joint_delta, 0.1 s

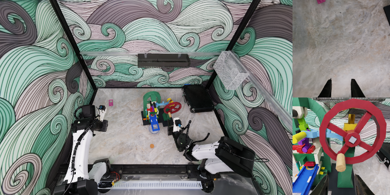R joints 53 81 11 68 43 0, 281 -119 162, 98 18 -2, 18 -98 3, 41. L joints 11 58 59 -64 9 17, 233 324 189, 46 -7 -88, -14 -99 0, 30. Camera -126 57 887, 64 0 -76, 0 -100 0

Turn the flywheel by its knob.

R496504508507497510501 L500500500500500500501
